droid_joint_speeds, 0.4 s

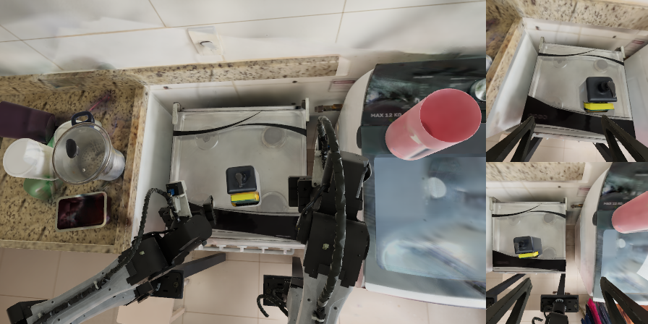R joints -13 77 98 -84 -6 -12, 275 -272 317, 46 1 -89, 1 -100 0, 93. L joints -55 72 54 -45 -36 -54, 242 54 176, 69 4 -72, 11 -99 5, 93. Camera 172 -212 937, 23 17 -96, 3 -99 -16

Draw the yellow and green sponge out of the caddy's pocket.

[0.00, 0.00, 0.00, 0.00, 0.00, 0.00, 0.00, -0.33, 0.36, 0.02, 0.15, -0.21, -0.35, 0.00]
